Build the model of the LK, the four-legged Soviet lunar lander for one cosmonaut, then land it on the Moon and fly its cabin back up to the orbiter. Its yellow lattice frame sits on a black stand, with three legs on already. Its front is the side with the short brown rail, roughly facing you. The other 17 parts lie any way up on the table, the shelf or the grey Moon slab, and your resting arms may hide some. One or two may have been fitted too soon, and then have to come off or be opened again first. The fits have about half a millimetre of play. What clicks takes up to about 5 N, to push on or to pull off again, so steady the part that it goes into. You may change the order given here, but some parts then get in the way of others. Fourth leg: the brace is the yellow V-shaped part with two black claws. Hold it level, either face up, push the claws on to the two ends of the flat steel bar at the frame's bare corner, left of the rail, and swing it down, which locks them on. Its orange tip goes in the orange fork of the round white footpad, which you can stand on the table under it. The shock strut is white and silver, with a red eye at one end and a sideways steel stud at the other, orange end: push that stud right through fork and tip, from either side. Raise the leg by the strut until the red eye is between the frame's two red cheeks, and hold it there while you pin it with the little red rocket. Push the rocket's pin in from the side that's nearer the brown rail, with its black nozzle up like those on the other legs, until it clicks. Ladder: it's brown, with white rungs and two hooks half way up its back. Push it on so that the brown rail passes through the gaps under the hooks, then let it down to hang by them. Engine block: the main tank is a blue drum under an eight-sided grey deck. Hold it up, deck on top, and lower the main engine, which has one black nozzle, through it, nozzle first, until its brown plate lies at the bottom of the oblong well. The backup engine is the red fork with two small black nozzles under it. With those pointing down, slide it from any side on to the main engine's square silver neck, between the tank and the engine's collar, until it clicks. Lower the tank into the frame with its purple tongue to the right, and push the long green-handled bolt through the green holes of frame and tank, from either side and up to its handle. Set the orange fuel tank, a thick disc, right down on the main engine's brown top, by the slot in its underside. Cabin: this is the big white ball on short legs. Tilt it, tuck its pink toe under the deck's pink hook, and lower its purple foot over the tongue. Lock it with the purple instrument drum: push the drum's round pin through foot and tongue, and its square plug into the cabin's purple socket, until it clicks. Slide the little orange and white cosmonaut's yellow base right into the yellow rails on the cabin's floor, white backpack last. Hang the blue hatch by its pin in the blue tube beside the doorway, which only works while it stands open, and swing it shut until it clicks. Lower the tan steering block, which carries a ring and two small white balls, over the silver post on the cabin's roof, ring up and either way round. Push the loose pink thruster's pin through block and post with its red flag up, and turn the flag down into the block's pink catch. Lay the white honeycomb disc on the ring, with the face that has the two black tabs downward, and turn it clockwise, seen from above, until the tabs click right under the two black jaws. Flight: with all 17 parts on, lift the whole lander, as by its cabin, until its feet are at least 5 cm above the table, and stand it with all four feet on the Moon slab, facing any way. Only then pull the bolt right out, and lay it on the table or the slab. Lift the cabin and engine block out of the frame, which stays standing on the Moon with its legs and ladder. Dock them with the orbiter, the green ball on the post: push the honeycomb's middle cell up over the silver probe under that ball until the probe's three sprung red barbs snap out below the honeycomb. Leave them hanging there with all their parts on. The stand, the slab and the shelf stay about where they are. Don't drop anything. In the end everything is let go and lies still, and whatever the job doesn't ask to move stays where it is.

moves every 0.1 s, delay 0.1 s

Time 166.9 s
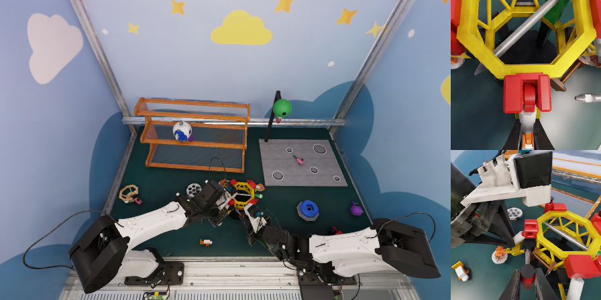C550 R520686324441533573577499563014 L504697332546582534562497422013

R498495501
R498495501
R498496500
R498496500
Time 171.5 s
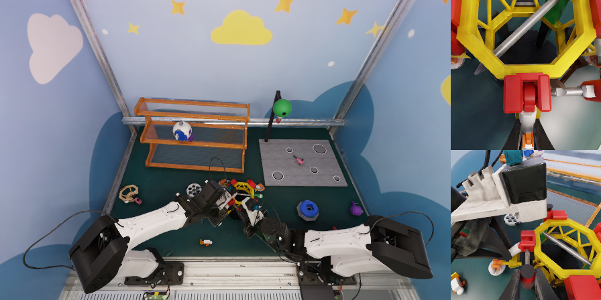C550 R517685329440533573577501563014 L504697332546582534562497422013

R496498504
R497499502
hold
hold
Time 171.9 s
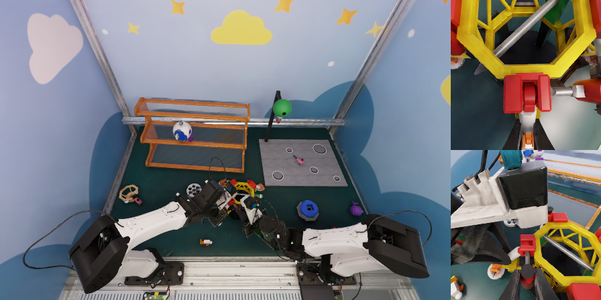C550 R516685330440533573577501563014 L504697332546582534562497422013

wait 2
R498498501
R496497503
R495497505
R495498506501500501490
R494497506
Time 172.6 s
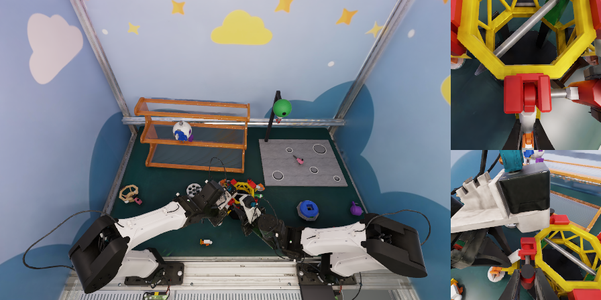C550 R515685331440533573577501563014 L504697332546582534562497422013

R494495506
R494494506
R494494506
R494493507
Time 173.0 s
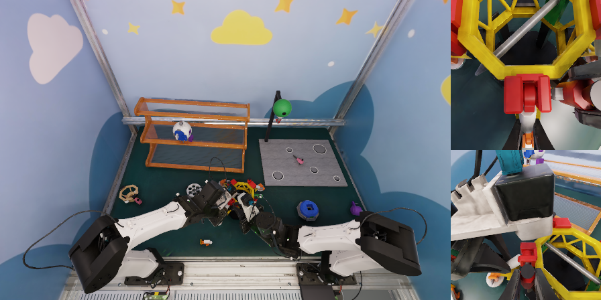C550 R514685333440533573577500563014 L504697332546582534562497422013

R494493507501501502490
R495493505
R497493504
R497493503 L500501497
